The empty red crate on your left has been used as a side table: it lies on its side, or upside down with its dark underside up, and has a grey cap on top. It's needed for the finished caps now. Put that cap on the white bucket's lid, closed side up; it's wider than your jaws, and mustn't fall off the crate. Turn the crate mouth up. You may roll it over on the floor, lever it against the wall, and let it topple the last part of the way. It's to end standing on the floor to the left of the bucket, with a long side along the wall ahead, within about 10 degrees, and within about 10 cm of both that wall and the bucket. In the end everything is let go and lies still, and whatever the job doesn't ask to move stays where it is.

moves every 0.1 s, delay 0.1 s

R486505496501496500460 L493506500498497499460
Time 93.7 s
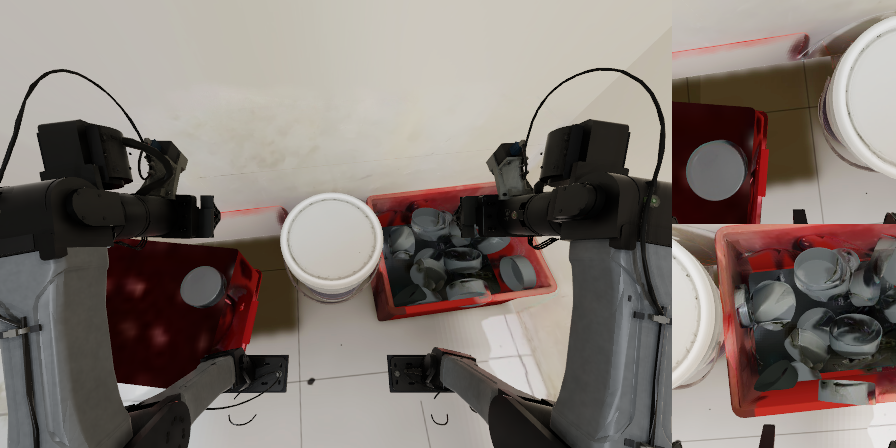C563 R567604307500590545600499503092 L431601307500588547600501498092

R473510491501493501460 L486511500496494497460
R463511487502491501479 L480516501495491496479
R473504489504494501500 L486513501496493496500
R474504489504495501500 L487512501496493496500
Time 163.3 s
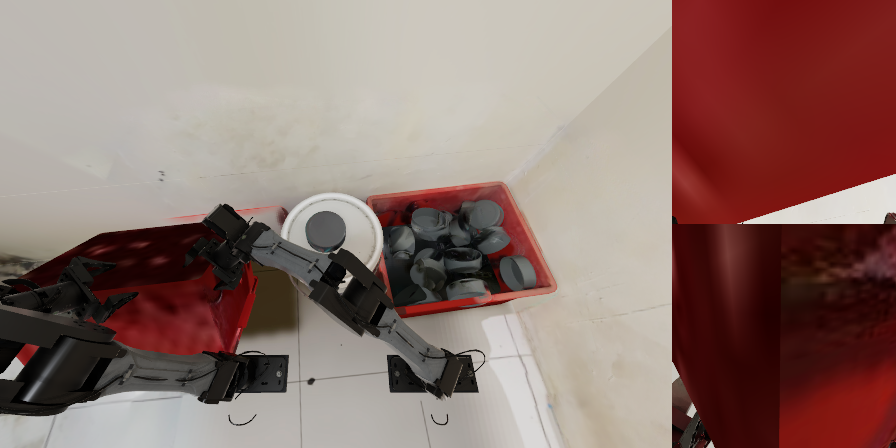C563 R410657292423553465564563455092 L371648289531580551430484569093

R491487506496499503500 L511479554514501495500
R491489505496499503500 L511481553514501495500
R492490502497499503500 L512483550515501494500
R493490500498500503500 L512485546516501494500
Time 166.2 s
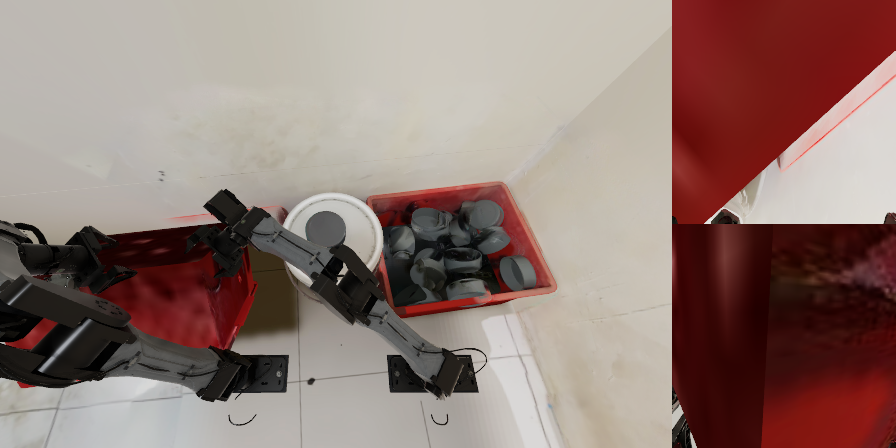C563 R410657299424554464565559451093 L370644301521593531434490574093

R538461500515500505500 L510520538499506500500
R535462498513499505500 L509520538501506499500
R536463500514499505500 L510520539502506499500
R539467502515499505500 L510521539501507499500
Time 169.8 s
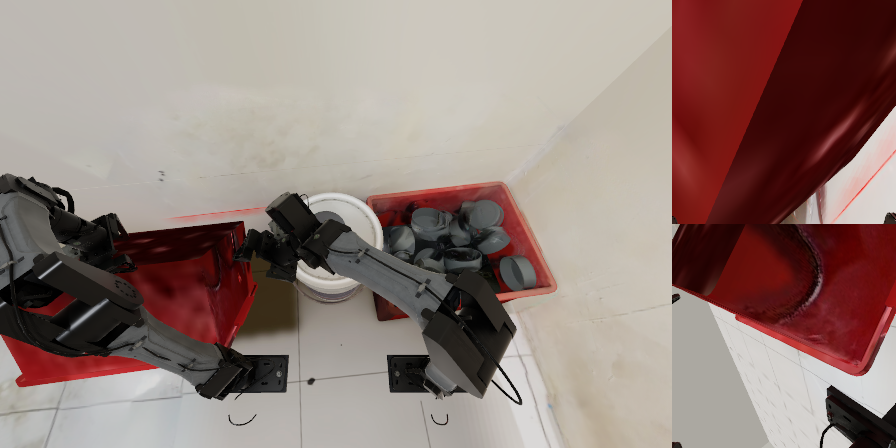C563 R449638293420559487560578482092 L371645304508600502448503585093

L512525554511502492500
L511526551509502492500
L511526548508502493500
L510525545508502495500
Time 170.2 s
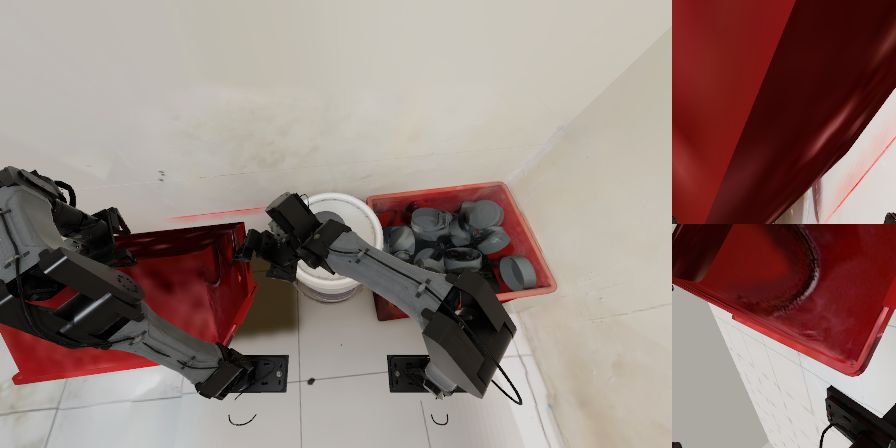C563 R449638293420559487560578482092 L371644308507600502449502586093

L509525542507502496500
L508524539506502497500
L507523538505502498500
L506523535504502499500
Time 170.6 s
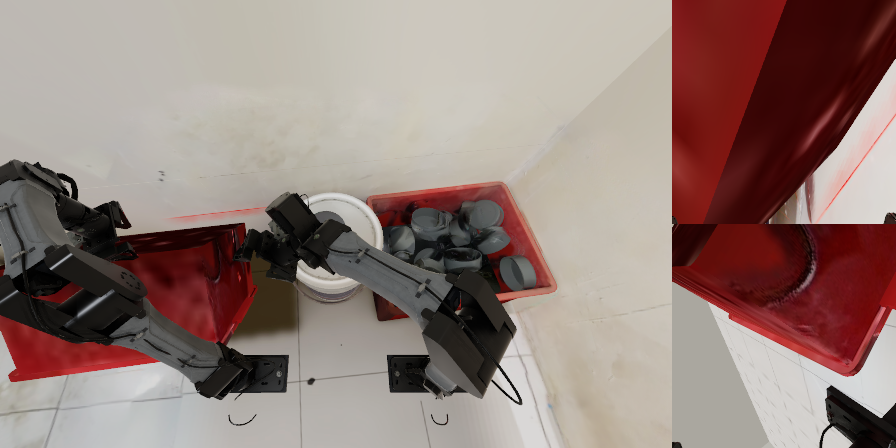C563 R449638293420559487560578482092 L370643312504600505451498587093

L505522534504502499500
L504521532503502500500
L503520532503502501500
L502518531503503502500
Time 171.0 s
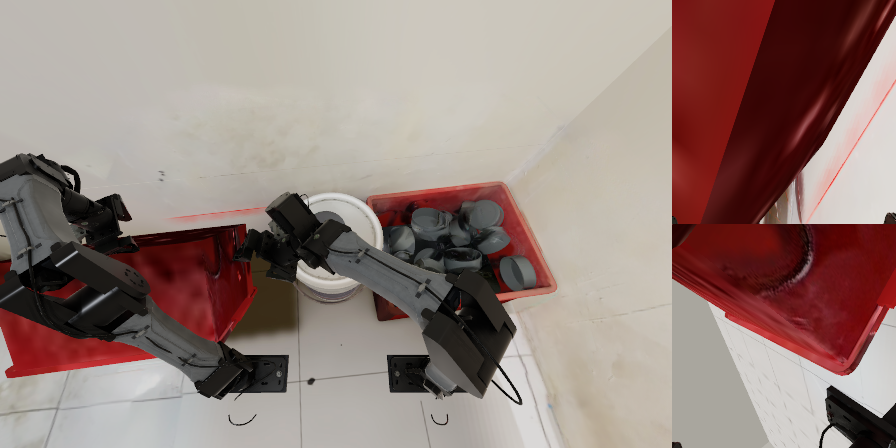C563 R449638293420559487560578482092 L370642316500600508452493588093

L501517531503503502500
L501516530502502503500
L501515528502502502500
L502514525502502502500
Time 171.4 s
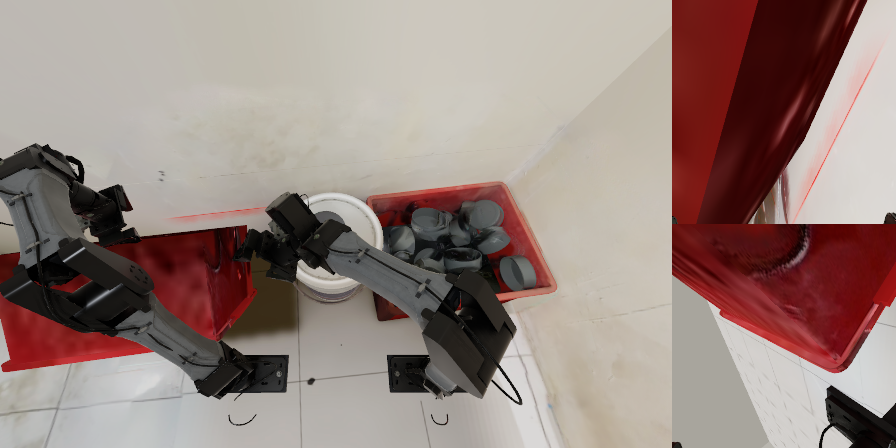C563 R449638293420559487560578482092 L369642323495599513455486588093

L503514521
L503512519501501501500
L503510518502501501500
L503506518502501502500
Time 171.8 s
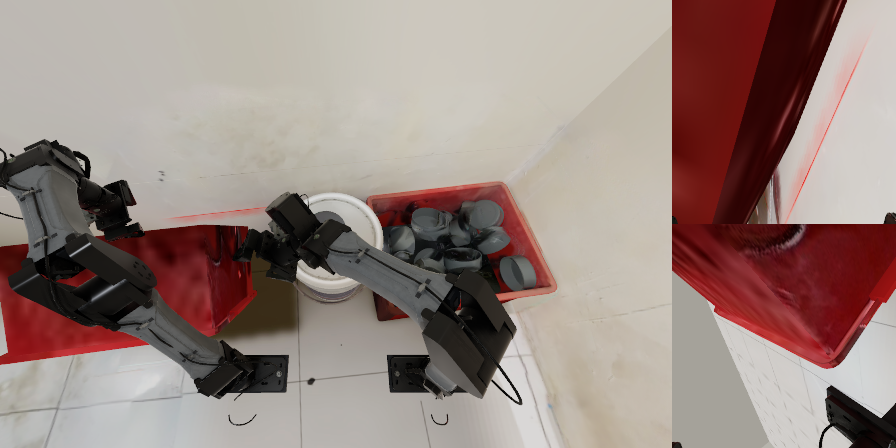C563 R449638293420559487560578482092 L368644327493599515457484589093

L504504517502501502500
L503504516
L502503513
L502503511
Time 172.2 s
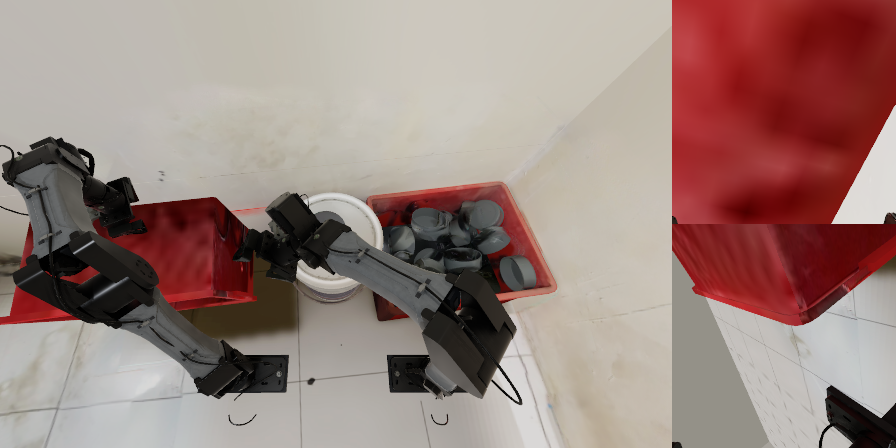C563 R449638293420559487560578482092 L368644330492598517458482589093

L502502510
L502502510
L503502509
L503503507
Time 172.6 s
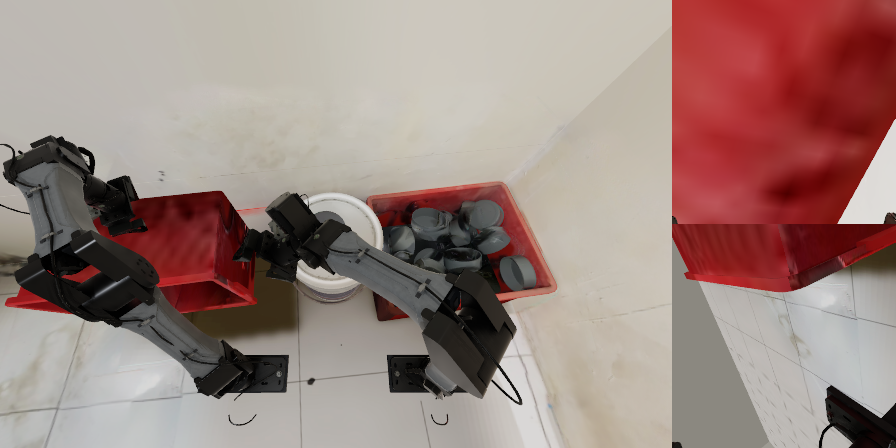C563 R449638293420559487560578482092 L368644331492598517458481589093

L501502504
hold
hold
hold
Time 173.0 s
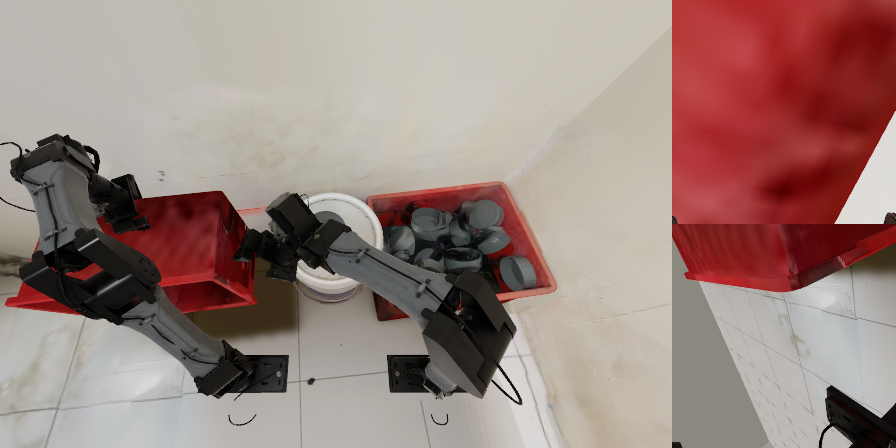C563 R449638293420559487560578482092 L369645333492598517458481589093

hold
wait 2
L497499486506504504500
L494498471511507507500
L501493462508508505500
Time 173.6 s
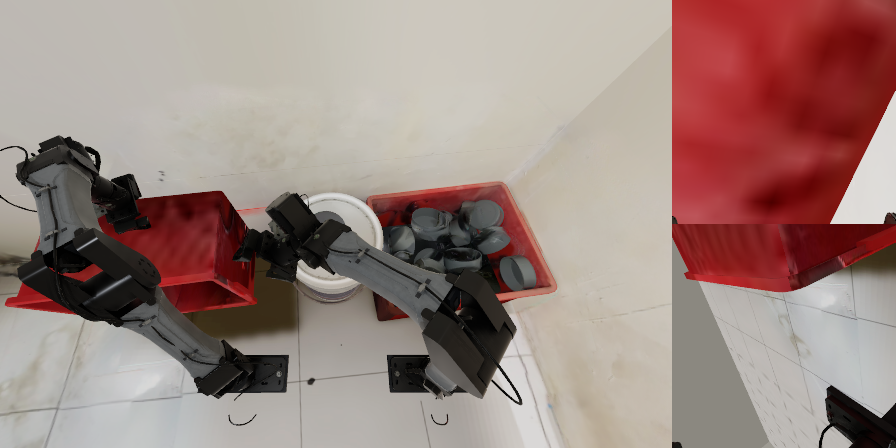C563 R449638293420559487560578482092 L368648333488597521460476588093

L497480456512509507492
L495480458515511509492
L501487462512511506500
L502489461512512506491
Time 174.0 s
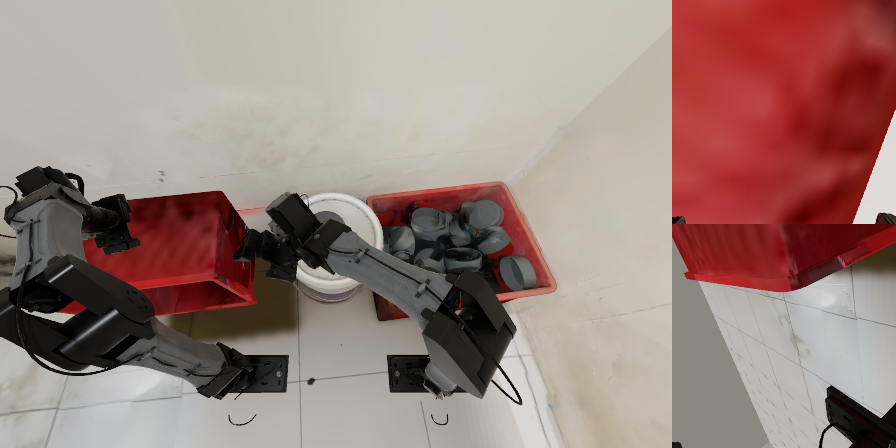C563 R449638293420559487560578482092 L364646321480592533468462587085

L502491461514513508491
L504491464513512506500
L504491464514512506492
L505493465517512507492
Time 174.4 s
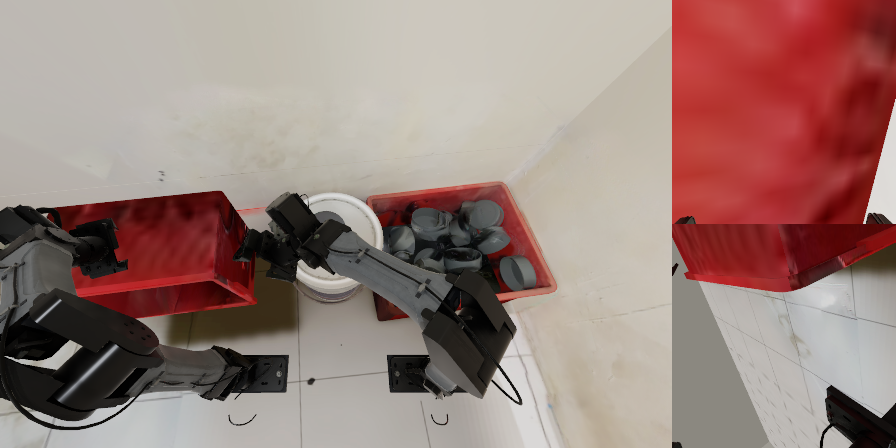C563 R449638293420559487560578482092 L361645309475586545477449583075

L507495467515511505500
L508496467517510505491
L508497467521510505491
L510498471519509504500
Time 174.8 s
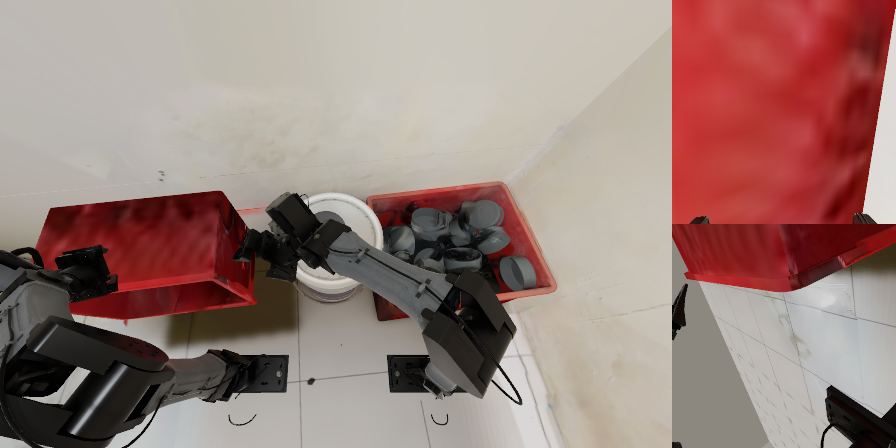C563 R449638293420559487560578482092 L358646297472576559484436575063

L511498471520509503500
L511497472523509504500
L511496475520507504500
L513499476523507504500
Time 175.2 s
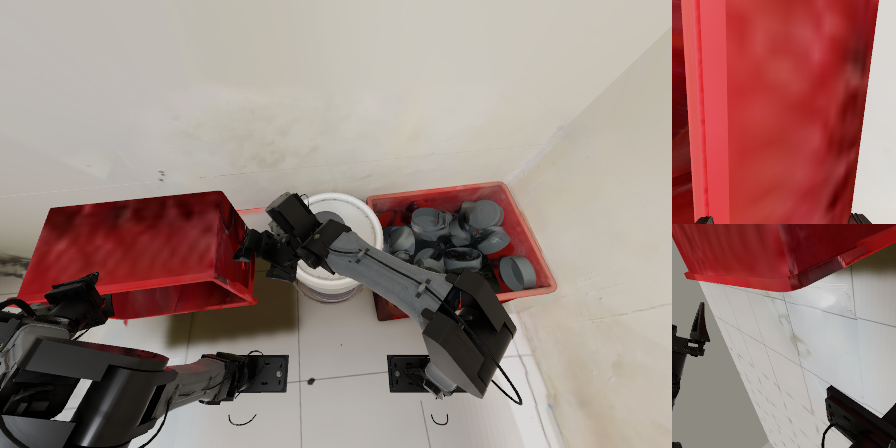C563 R449638293420559487560578482092 L356649285470564571486423563061

L511502475526508505500
L513502481521507503500
L515515491521508501500
L514518498523508503500
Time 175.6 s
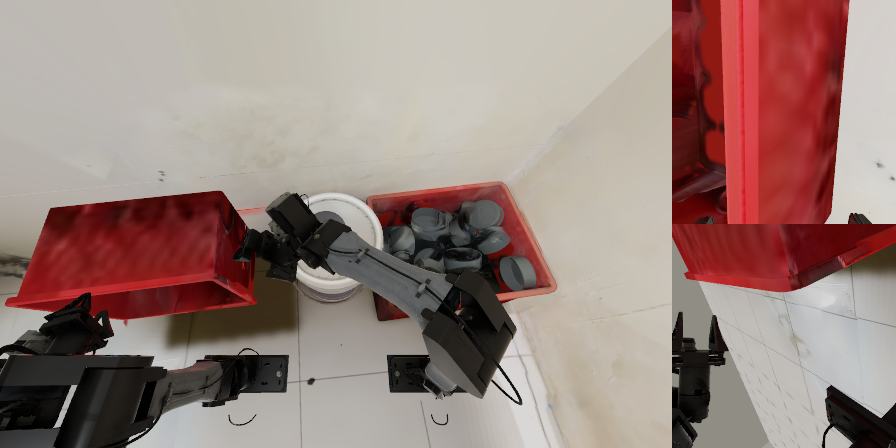C563 R449638293420559487560578482092 L355651276467547582492412547061

L515521496520506499500
L520520502518505494500
L517512507516504496500
L516512508514504495500
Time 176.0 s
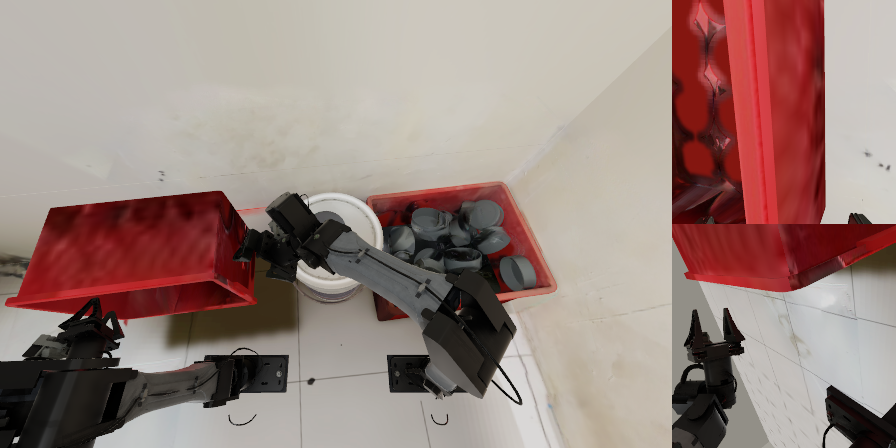C563 R449638293420559487560578482092 L354658275467531589501406534061

L517514507512504491500
L517512507510504491500
L516509506509504493500
L516508506508504494500
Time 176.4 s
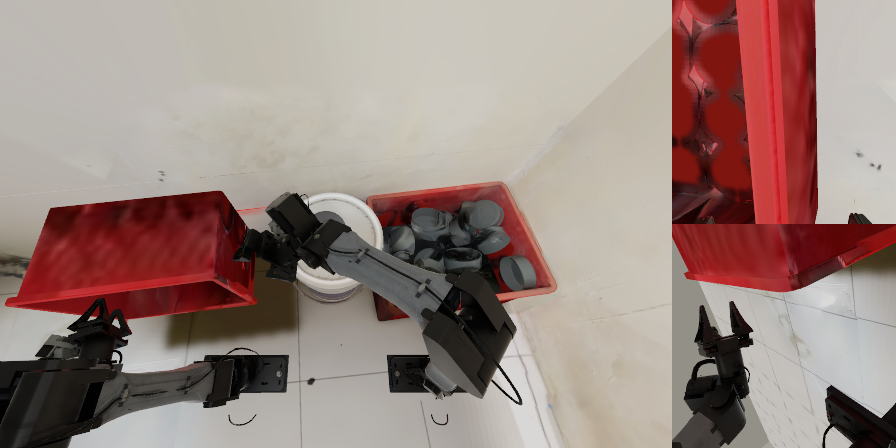C563 R449638293420559487560578482092 L354662276467524591500403525061

L516509507508504494500
L516509507507504494500
L516508507506504493500
L516505505505504494500
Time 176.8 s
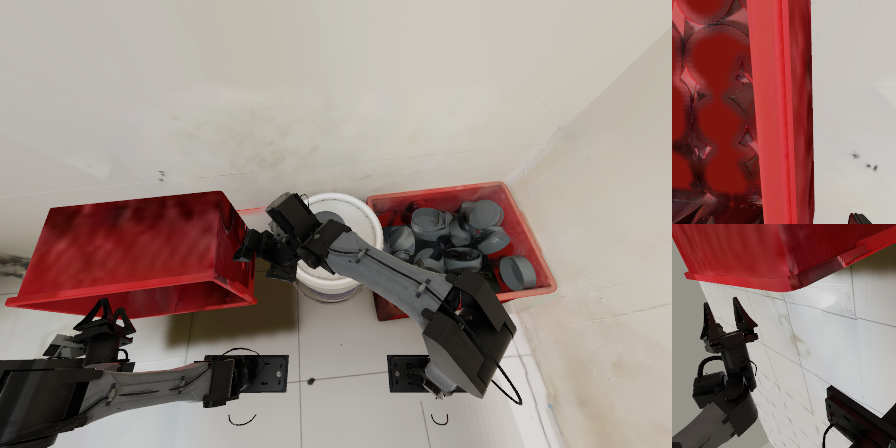C563 R449638293420559487560578482092 L354665277466519592500402521061

L516502504504504495500
L516501503503505496500
L515500503503505497500
L514499503503505498500
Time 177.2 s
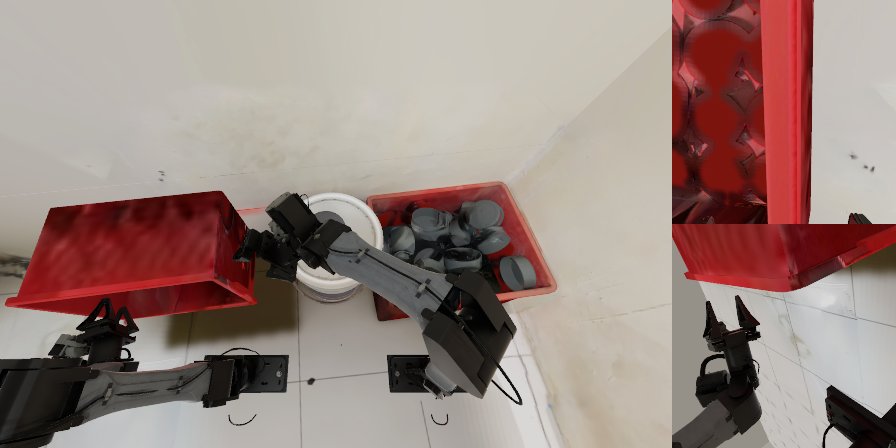C563 R449638293420559487560578482092 L354666278467519592498402519061

L514499503502504498500
L511499502502504498500
L507499502
L503497501
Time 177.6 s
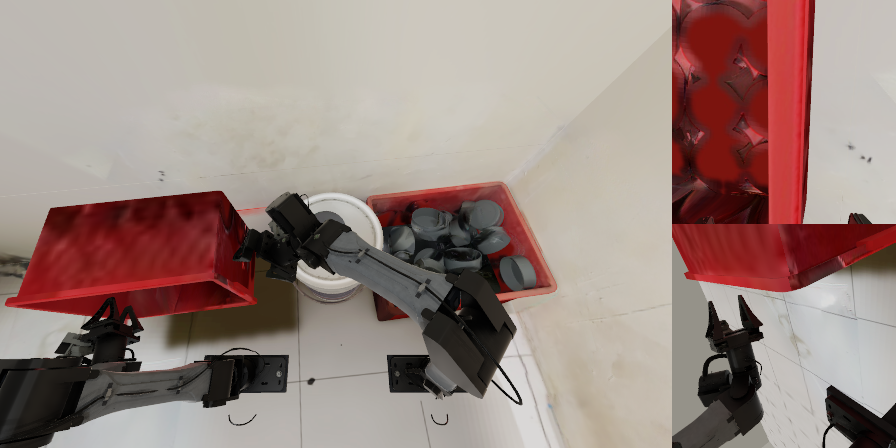C563 R449638293420559487560578482092 L357666278470518594495402517061

L501498500
hold
hold
hold
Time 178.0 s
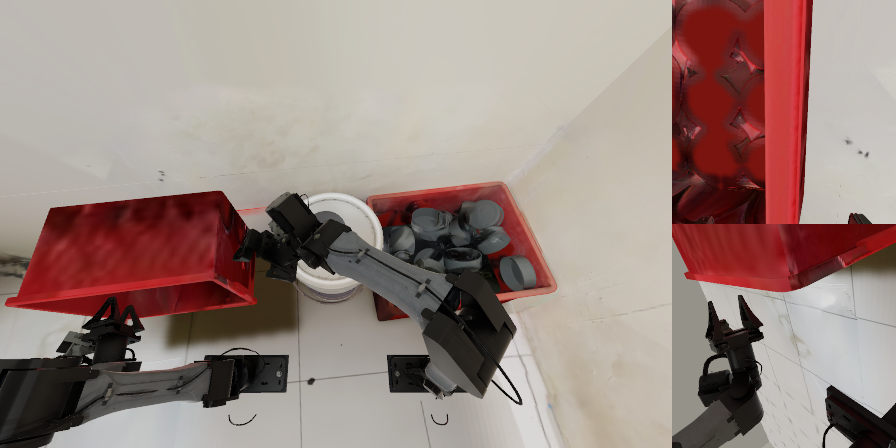C563 R449638293420559487560578482092 L358666279471517594495401516061

hold
L496501511
L492502522
L490507529
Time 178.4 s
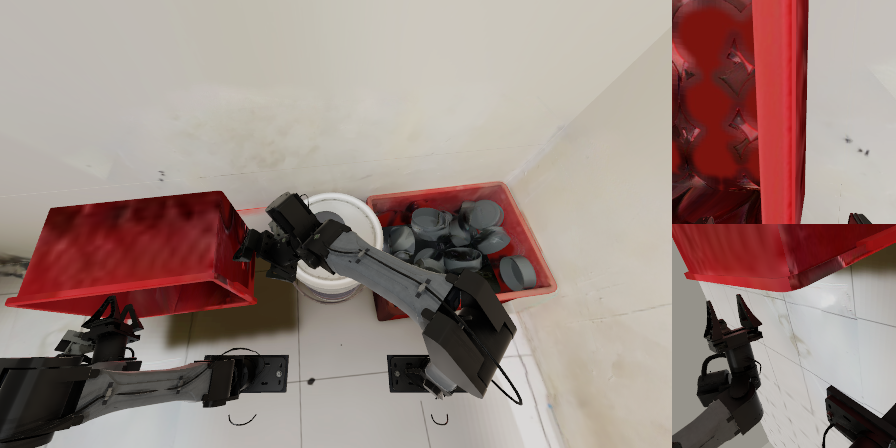C563 R449638293420559487560578482092 L358664281472516595500401516061

L487514525499496494500
L483512520499494495500
L482507511499494497500
L483507509500494497487
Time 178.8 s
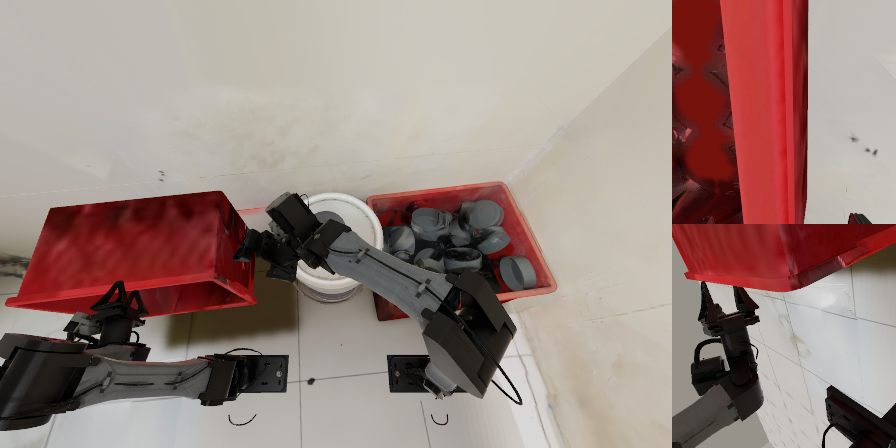C563 R449638293420559487560578482092 L358666289475516595499401517061

L484507508500495498487
L485507510499496498494
L486506509499496498500
L486505508499496499500
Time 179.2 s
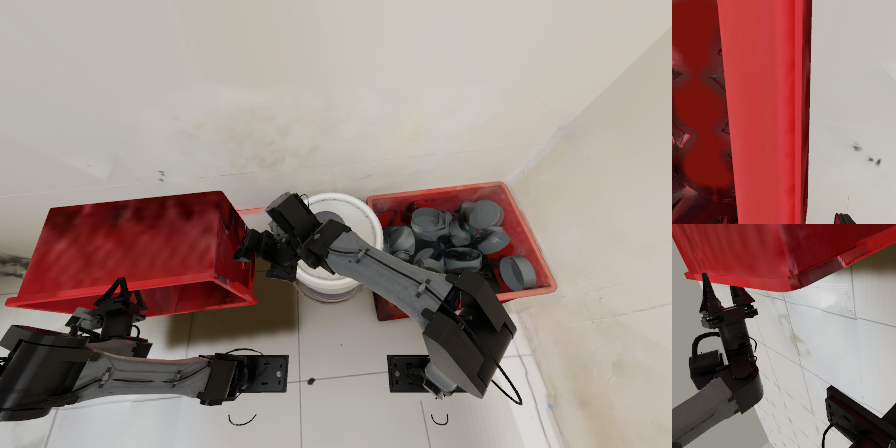C563 R449638293420559487560578482092 L356667292474517595498401517048

L487507508500496498500
L487507508500496498500
L487506506500496498500
L488504503500496499460
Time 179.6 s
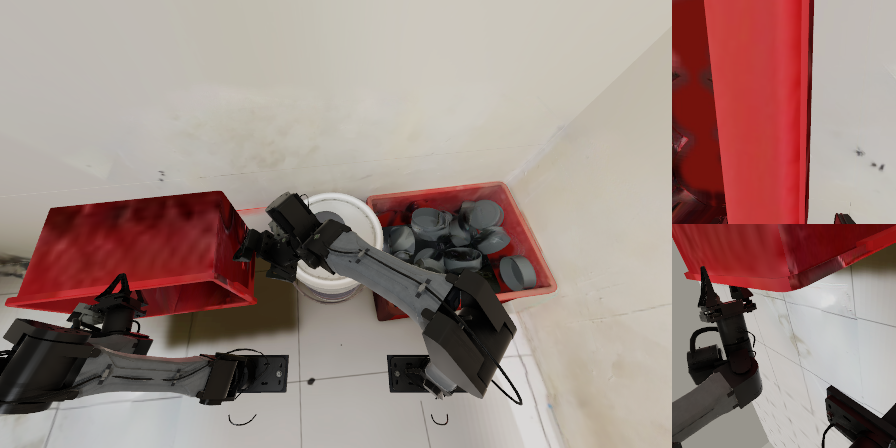C563 R449638293420559487560578482092 L356668295474517595497401517048

L488504501500496499460
L489504501499496499474
L490503501500497500484
L489503501500497500484
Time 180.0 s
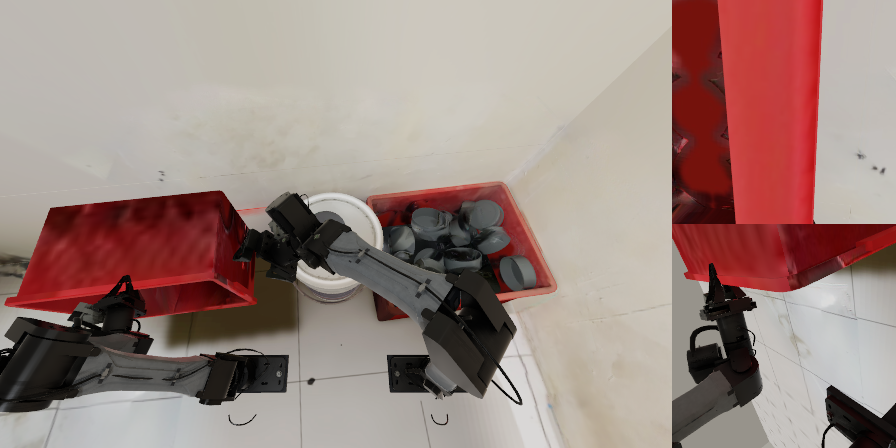C563 R449638293420559487560578482092 L355668295473517595497401517017

L490503501500497500484
L490503501500497500490
L490503501500497500490
L490503501500497500490
L490503501500497500490
L490503501500497500490
L490503501500497500490
L490503501499497500490
L490503501499497500490
L486496500499496503490
L484490500499496506490
L484483501500498509490
L483475503501499512490
L484470503500500512490
L483465504499500513490
L482458504497499513490
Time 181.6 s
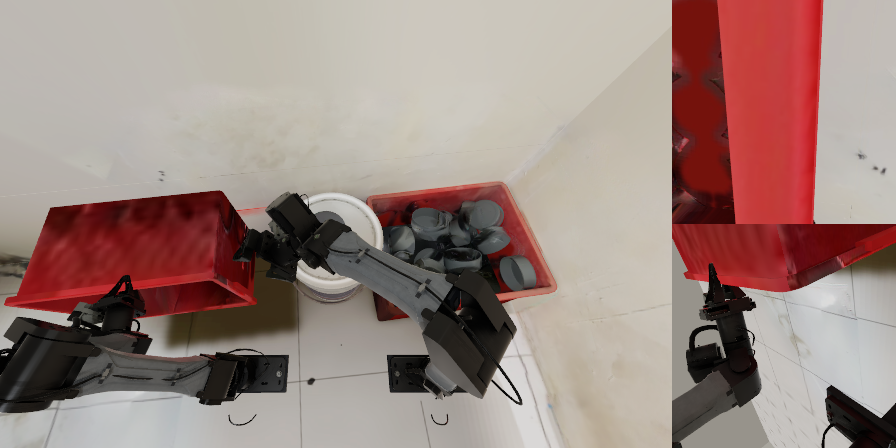C563 R449638293420559487560578482092 L355668295474518595497402518017

L482452505496499513490
L482446506495499514490
L482444507496499514490
L483444508496499514490
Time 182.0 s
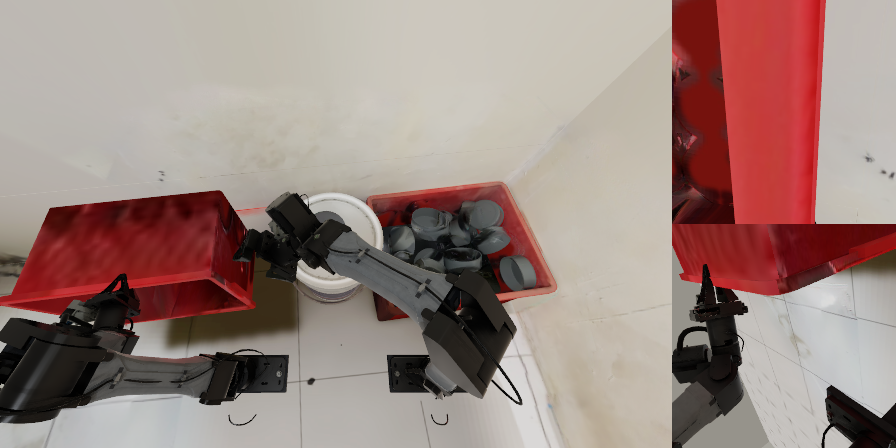C563 R449638293420559487560578482092 L355665295474527593495404527018

L483444509496499514490
L483444511496500515490
L482444512497500514490
L482444513497500514490
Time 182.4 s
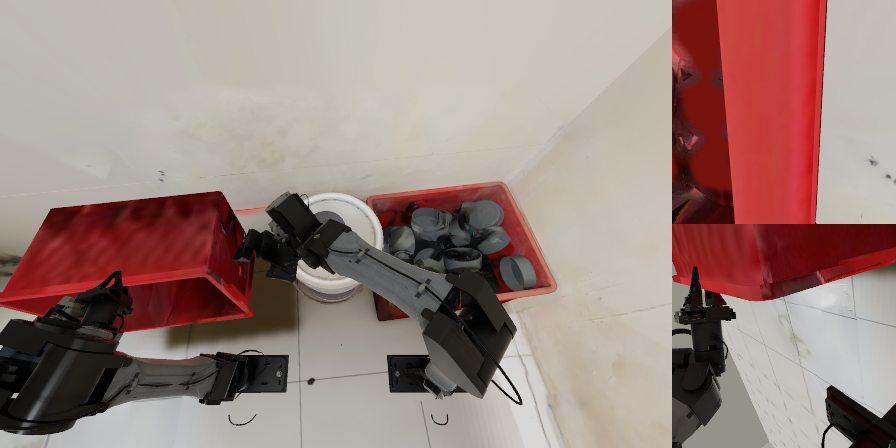C563 R449638293420559487560578482092 L355660296474536590494407535018

L483444515497500514490
L483443517497500515490
L483444518497500514490
L484445520497500514490
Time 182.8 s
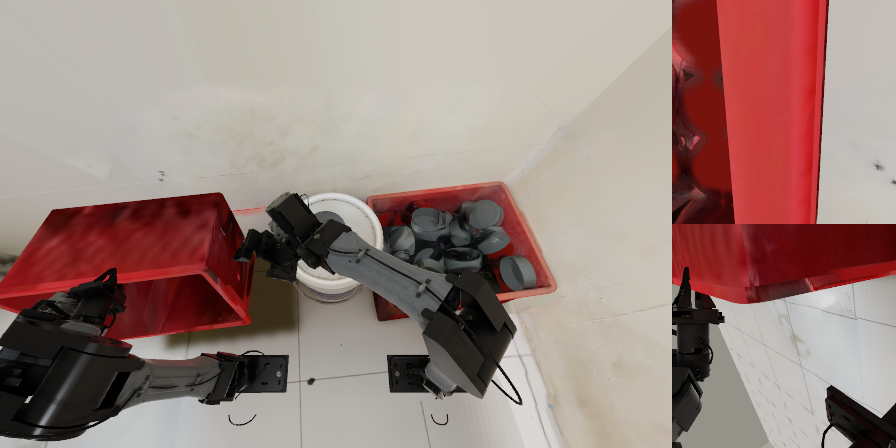C563 R449638293420559487560578482092 L354657296475544586493410544018

L484445521497501514490
L485448520499501514490
L485451519502501514490
L486453518504502514490
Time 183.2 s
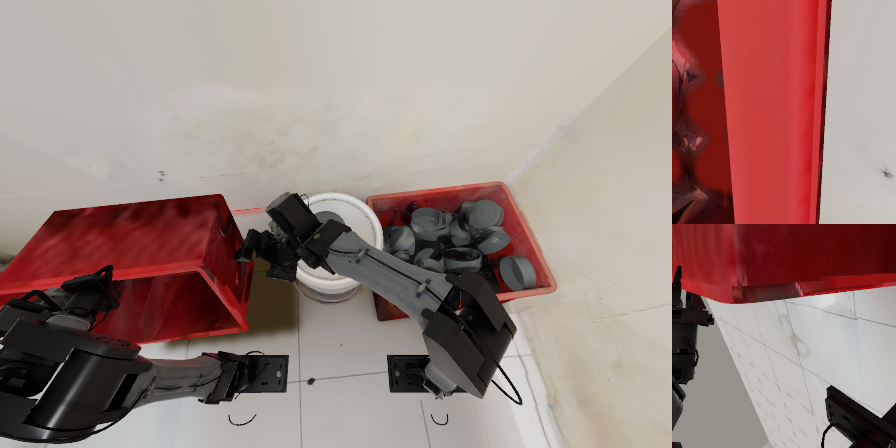C563 R449638293420559487560578482092 L353655297474551582493414551018

L487453518505502514490
L487453518505502514490
L487453518505502514490
L487453518505502514490
L487453518505502514490
L489450518508503515490
L492447517511505516490
L496445518512506515490
L499443519512507514490
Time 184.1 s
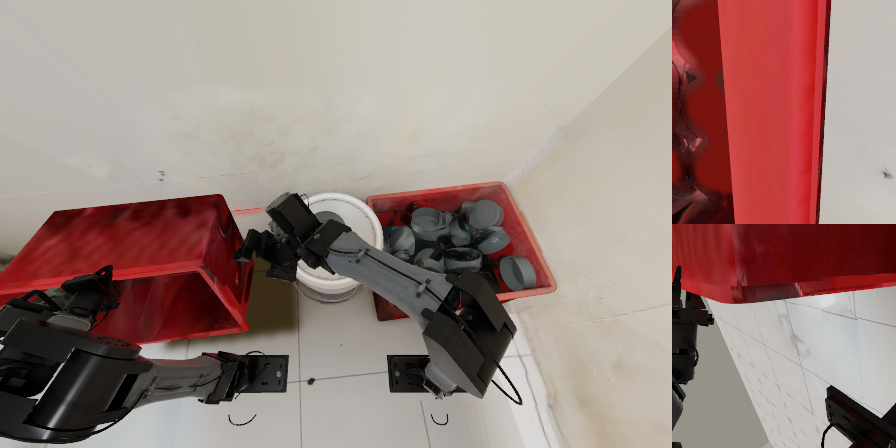C563 R449638293420559487560578482092 L353654297474550582493414550018

L499441521509507514490
L499439522507507514490
L498437524505507514490
L497437526504507513490
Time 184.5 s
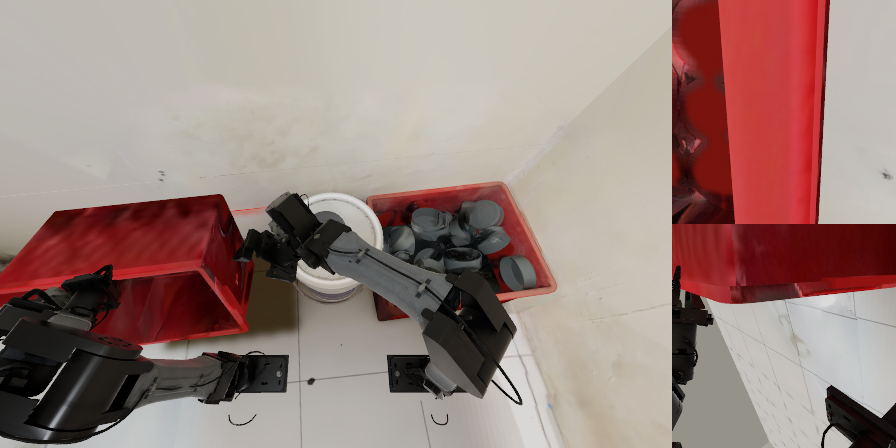C563 R449638293420559487560578482092 L353654298473551581492415551018

L497440527503507512490
L496443527503506512490
L496447528503506511490
L496450529502506510490
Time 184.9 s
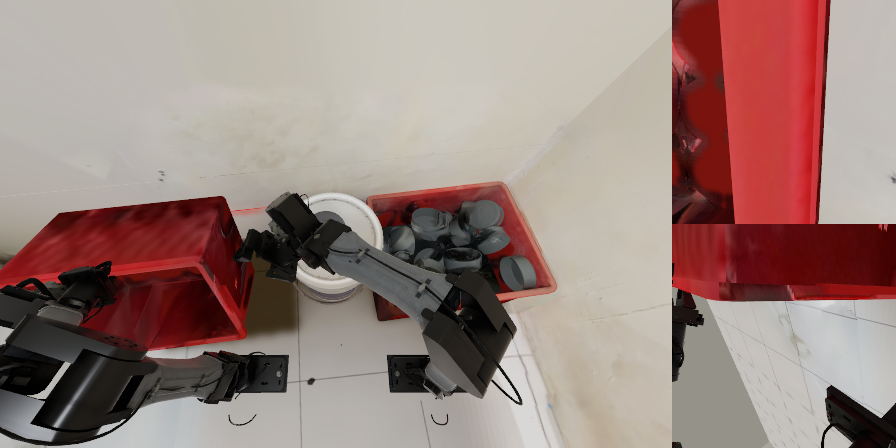C563 R449638293420559487560578482092 L354652299474558577492419558018

L496454529502506509490
L495459529501505508490
L494463529501505508490
L494467530501505507490
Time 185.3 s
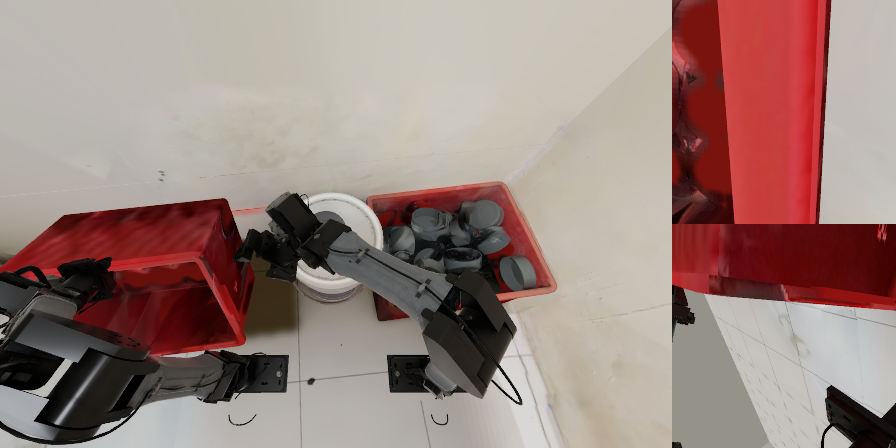C563 R449638293420559487560578482092 L354651302475565572491425565018

L493470529500504506490
L493473530500504506490
L492476529499503505490
L492480528498503505490
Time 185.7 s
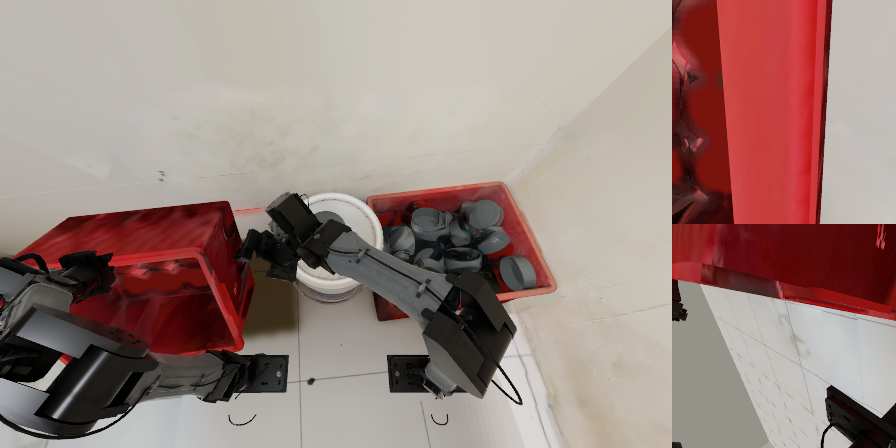C563 R449638293420559487560578482092 L354651304476571566490430571018

L492482529499503505490
L493484529501502504490
L493486530502503504490
L494487530502503504490
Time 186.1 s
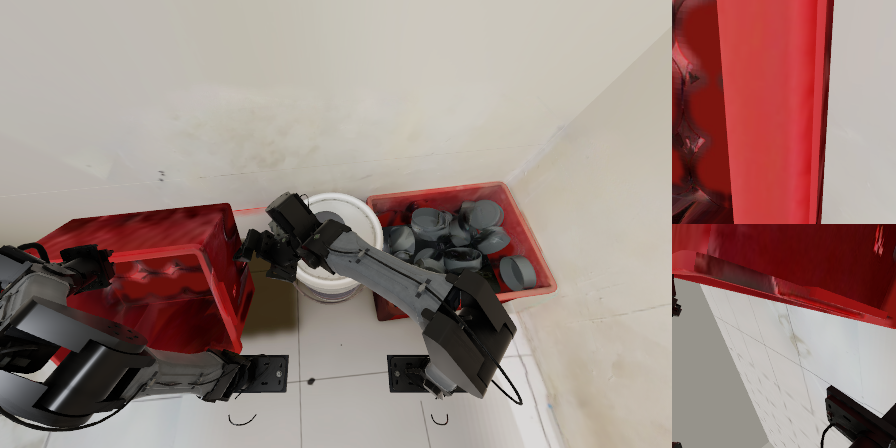C563 R449638293420559487560578482092 L353651306476575562490435575018

L500500500500500500490
L500500500
L501499500
hold
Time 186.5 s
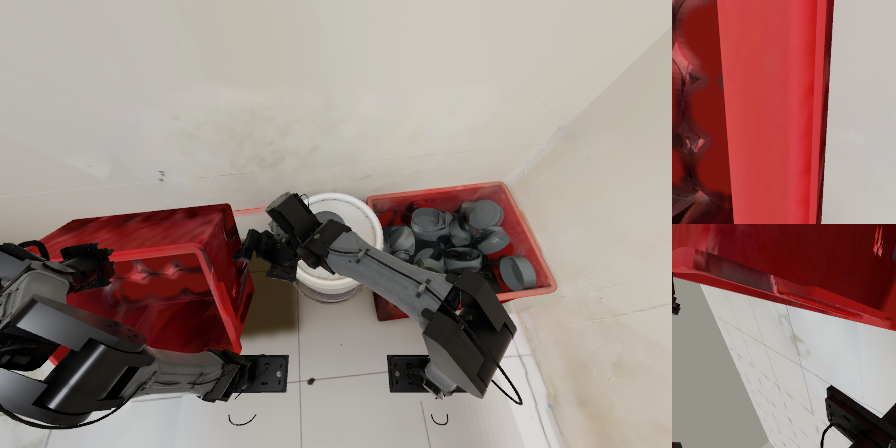C563 R449638293420559487560578482092 L353651306476576561490436576018

L498492500501501503490
L496485500501501505490
L495476502503501507490
L494468504505502509490
L493461507506503510490
L493453509508503511490
L493455511507503511490
L492457512506503511490
L492458514505503510490
L491460516504502510490
L490463518503502510490
L488465518503501509490
L486468518503501509490
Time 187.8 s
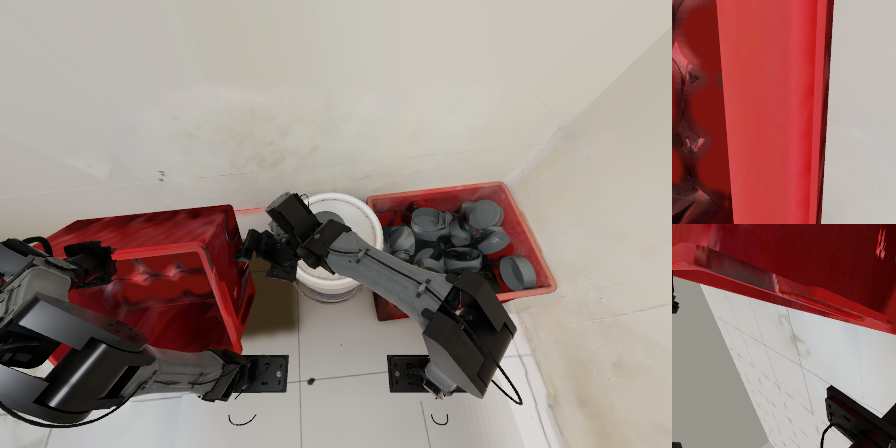C563 R449638293420559487560578482092 L354651307477577559490438578018

L485471518502501509490
L485475519501500508490
L485478520500500508490
L485482520499500507490
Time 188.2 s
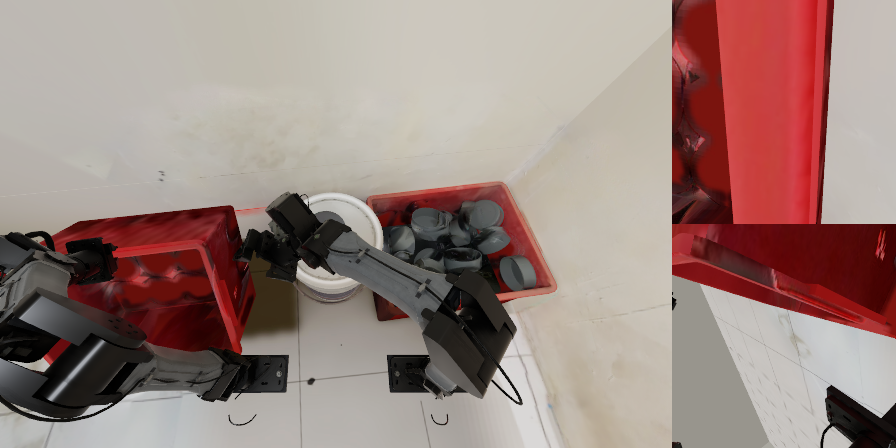C563 R449638293420559487560578482092 L354652309477580556489441580018

L486485519498499507490
L486488519498499506490
L487491519498499506490
L487493520499499505490
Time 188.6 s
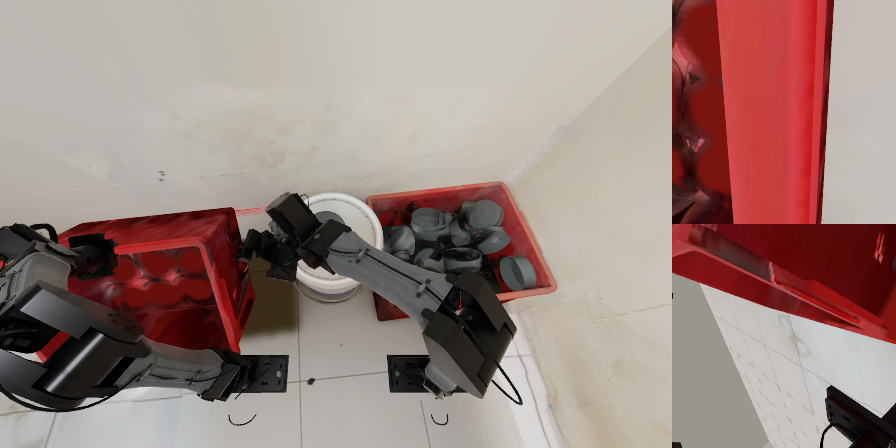C563 R449638293420559487560578482092 L353653311477582552489445583018

L488495520499499505490
L489497521500500504490
L489499521500500503490
L490501522
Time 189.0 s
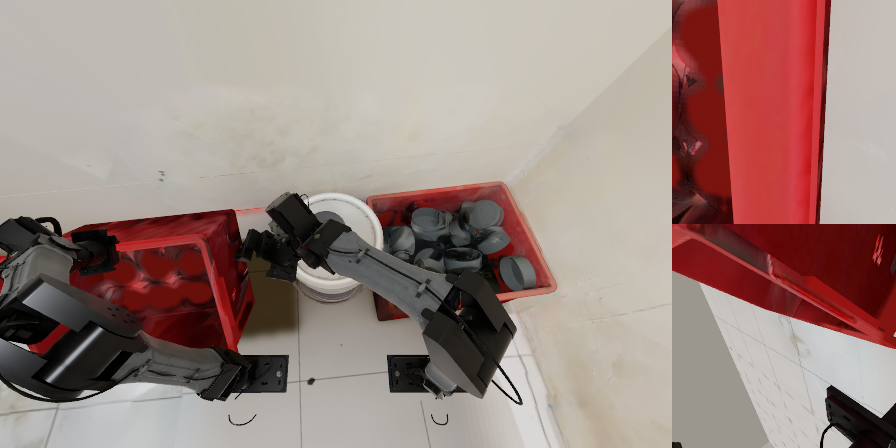C563 R449638293420559487560578482092 L352654313476584549489447584018

L491503522500500502490
L492503522
L493503521
L500500500500500500490
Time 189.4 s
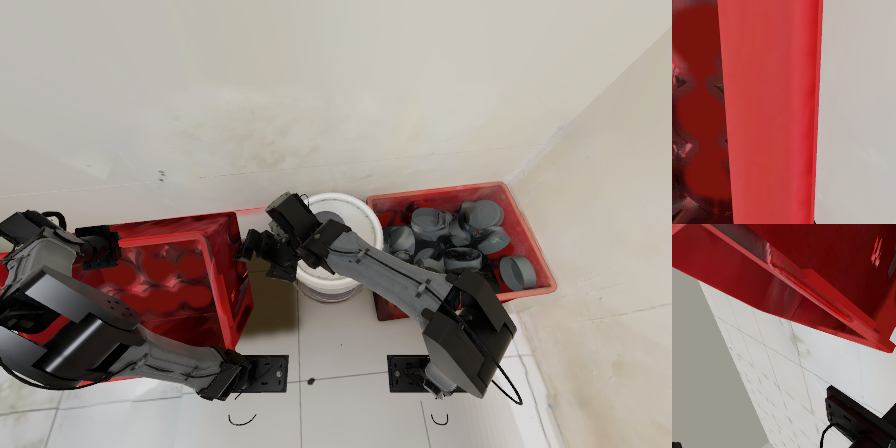C563 R449638293420559487560578482092 L351656316476585548489449585018

L500500500
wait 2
L497498498499500501490
L494496496498499501490
L491497495497498502490
L488496496496497503490
L488498499496498503490
L487500501495497503490
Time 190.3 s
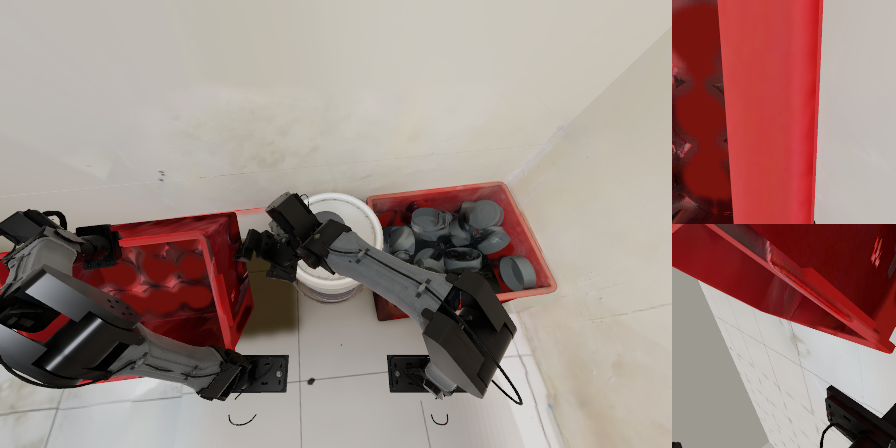C563 R449638293420559487560578482092 L351656316476585547489449585017

L488503502495497503490
L487504504494497503490
L487505506495496503490
L487506507495496503490
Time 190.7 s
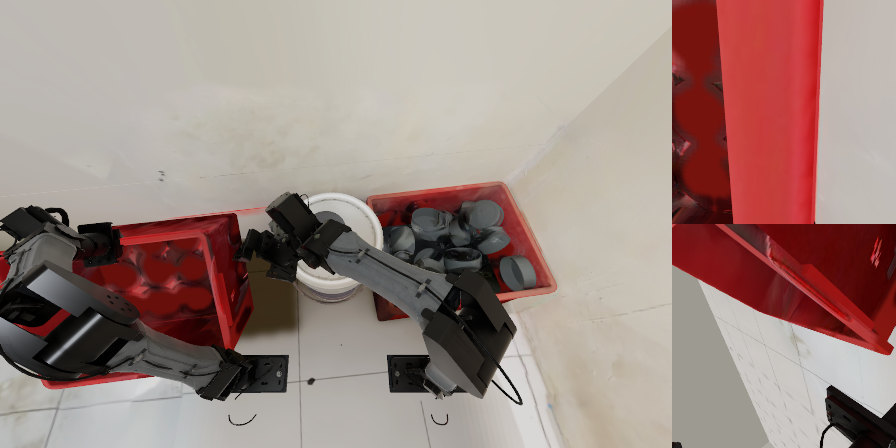C563 R449638293420559487560578482092 L351657318478586545488451587017

L487506508496496504490
L487506509497496503490
L487507510497496503490
L487507512497497503490
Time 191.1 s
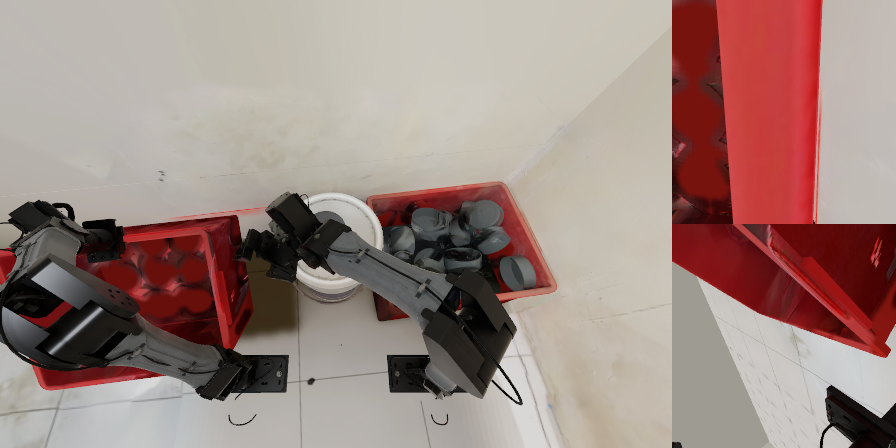C563 R449638293420559487560578482092 L350659321477587543488453588017

L487507512498497503490
L488506512498497503490
L488505512499497503490
L488505513499497503490
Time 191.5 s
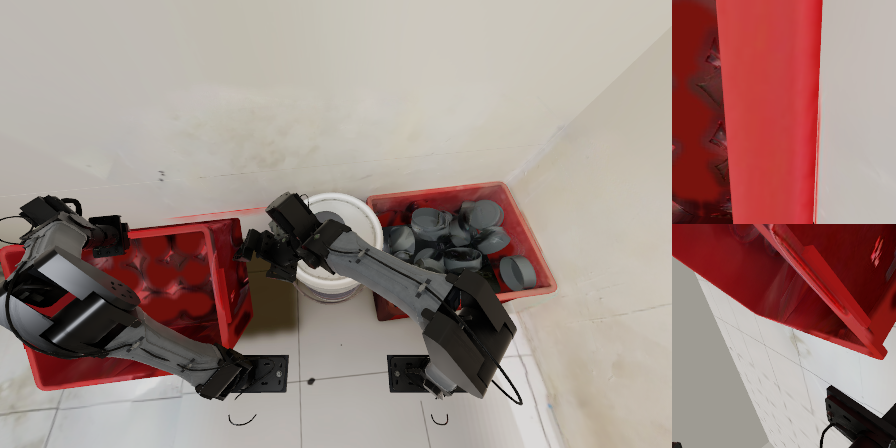C563 R449638293420559487560578482092 L349663325478588542488455588016

L488505514499497503490
L488504514499497503490
L488503514499497503490
L488502514500497503490
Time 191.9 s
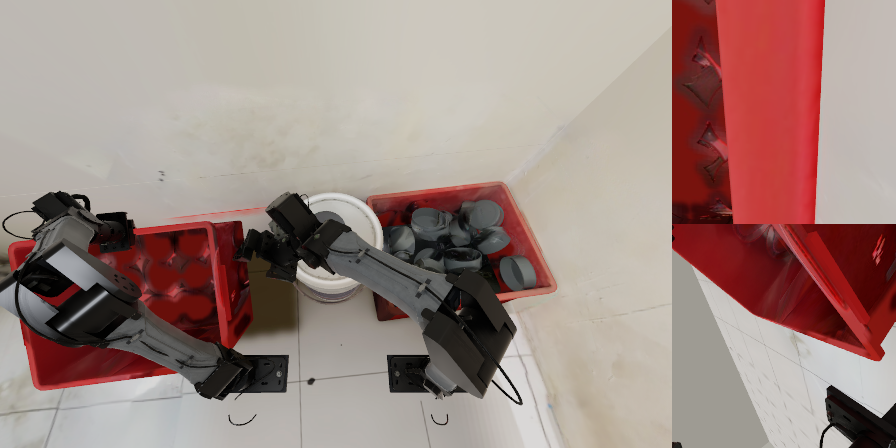C563 R449638293420559487560578482092 L349667329479589541488456589015

L488501514500497503490
L488499513500497503490
L488497511500497503490
L488494508501497503490
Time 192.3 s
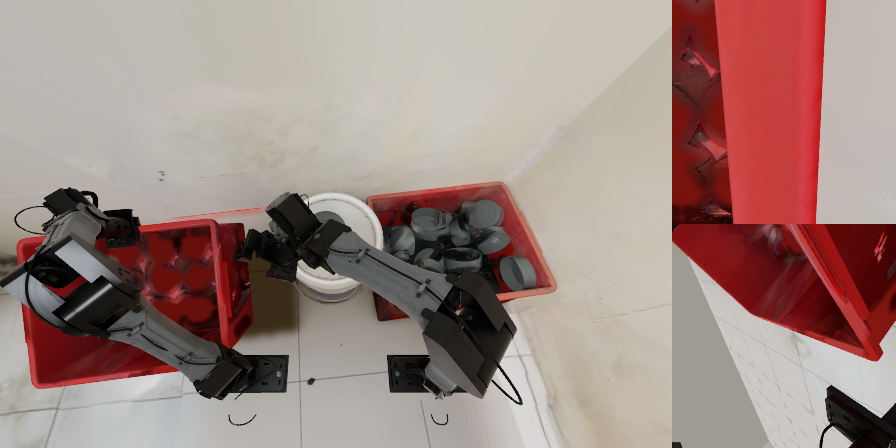C563 R449638293420559487560578482092 L349670333479589540489457590015

L488494508501497503490
L488494509502497503490
L488495511502497503490
L488496512502497503490
